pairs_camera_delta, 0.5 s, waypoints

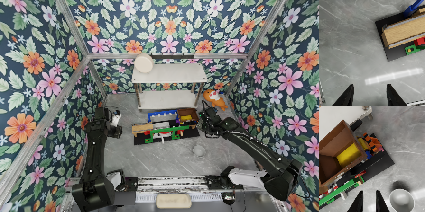R 254 119 794, -5 9 99, 87 50 0, 19. L -253 156 782, 8 28 96, 98 15 -13, 49. Camera 908, 0 -63 -78

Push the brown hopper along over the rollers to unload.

R: position x=+2 y=+55 z=+21 rotation rx=+4.1 ry=+0.7 rz=+21.6 grip=+30 | L: position x=+3 y=-2 z=-1 rotation rx=+1.4 ry=+0.7 rz=-0.5 grip=+1
